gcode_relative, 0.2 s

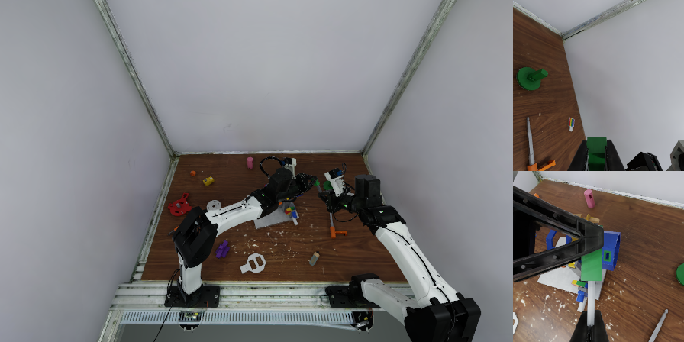R 304 -189 240, 64 50 -58, 50 -85 -19, 5. L 356 -157 271, 50 -84 -19, -26 -36 90, 16. Camera -130 49 910, 64 2 -77, 0 -100 -2

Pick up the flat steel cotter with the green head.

T1 G91 G1 X-0.3 Y-0.1 Z-1.0 A-0.3 B0.1 C0.2 S0.0
T2 G91 G1 X0.0 Y0.0 Z0.0 A0.2 B0.1 C0.0 S2.1
